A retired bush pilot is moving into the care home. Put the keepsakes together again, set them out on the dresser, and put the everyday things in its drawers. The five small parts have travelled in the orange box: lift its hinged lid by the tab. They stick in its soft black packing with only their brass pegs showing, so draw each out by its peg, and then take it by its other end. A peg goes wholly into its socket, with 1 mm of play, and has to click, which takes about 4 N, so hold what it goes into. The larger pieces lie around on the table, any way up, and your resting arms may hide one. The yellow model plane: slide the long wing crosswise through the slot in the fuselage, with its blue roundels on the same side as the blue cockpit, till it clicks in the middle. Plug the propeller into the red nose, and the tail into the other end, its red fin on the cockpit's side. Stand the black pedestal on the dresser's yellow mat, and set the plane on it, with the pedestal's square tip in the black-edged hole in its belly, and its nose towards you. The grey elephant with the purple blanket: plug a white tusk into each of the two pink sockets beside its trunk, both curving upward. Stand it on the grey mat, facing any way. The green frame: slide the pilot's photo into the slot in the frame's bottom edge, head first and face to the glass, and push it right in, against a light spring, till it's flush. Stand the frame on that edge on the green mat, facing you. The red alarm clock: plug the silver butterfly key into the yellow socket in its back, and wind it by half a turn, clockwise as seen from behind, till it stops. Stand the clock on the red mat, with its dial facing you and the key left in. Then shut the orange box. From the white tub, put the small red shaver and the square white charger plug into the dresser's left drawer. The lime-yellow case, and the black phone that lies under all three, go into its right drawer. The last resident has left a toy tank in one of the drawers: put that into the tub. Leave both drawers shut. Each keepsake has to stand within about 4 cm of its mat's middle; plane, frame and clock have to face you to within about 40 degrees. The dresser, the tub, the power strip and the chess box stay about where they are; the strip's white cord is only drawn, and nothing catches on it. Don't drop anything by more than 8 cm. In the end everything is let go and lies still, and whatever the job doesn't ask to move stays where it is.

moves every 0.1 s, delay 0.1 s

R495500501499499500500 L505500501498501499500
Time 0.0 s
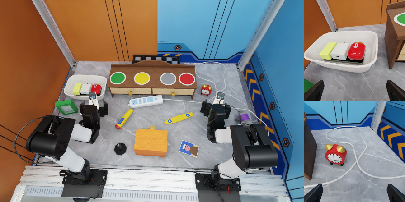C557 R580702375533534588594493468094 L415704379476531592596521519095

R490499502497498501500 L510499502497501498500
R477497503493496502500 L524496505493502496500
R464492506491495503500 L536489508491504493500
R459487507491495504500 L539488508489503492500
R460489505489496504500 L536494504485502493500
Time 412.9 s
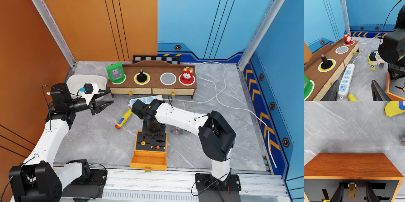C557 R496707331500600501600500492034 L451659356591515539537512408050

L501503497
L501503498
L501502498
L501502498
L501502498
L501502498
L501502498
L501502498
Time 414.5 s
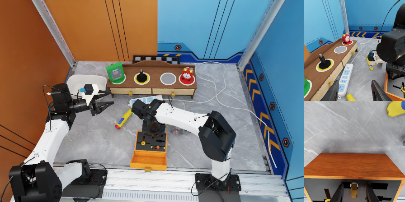C557 R495707331498600501600502492034 L452660355591515538536511407050

R502500499500501499487
R503500499500500499494
R503500499500501498494
R503500499500501499494
R503500499
R503500499
R503500499
R503499499
R503492499
R503485499
R502473500
R502461500
R500454502499500502494
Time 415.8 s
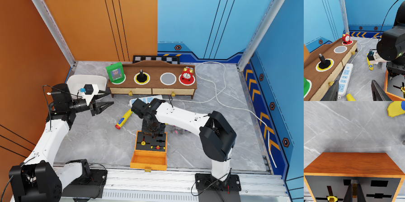C557 R495705331498600501600502492008 L452660355591515538536510407050

R499452504499499505494
R494456510497497512494
R489459516496496519494
R484462519496494524494
R484465519496493526494
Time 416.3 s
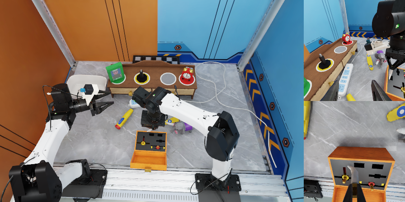C557 R493691335486599498599514492008 L452660355591515538536511407050

R481468516496491527494
R478467516496490529494
R477466516497490530494
R476465515497490531494
R477466515498489531494
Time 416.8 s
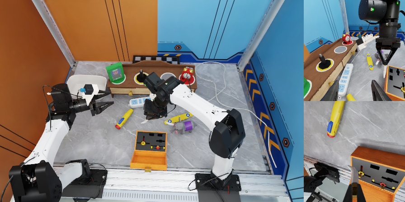C557 R489683343457590491590542495008 L452660355591515538536511407050

R478465515499489532494
R479466515499489532494
R481467515499489532494
R482471514499489532494 L503502497499501499500
R483474514499488531494 L506503495497502498500
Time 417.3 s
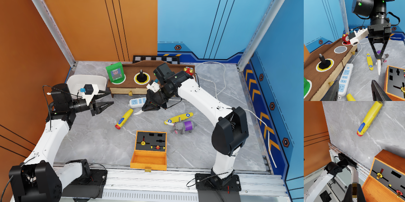C557 R484673349430570485570571500008 L452660355591515538536511407050

R486481512498488528494 L513506490494503497500
R489488510498489524494 L518506487493504497500
R491490508498491520494 L519505486493503497500
R493490505499492517494 L515502490494501498500
R494493504499493515494 L512499497497499499500
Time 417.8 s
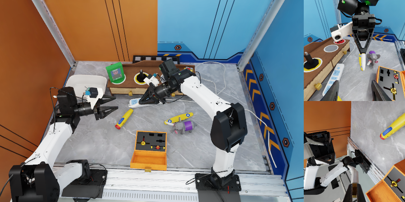C557 R481667353415549479549587505008 L457664351594515531531502405050

R496496505499494512494 L510499502
R497499505498495511494 L509499505499497500500
R498500506498496510494 L508499506500497500500
R498499505499496509494 L507499507500497500500
R499500505499496508494 L506500507500496501500
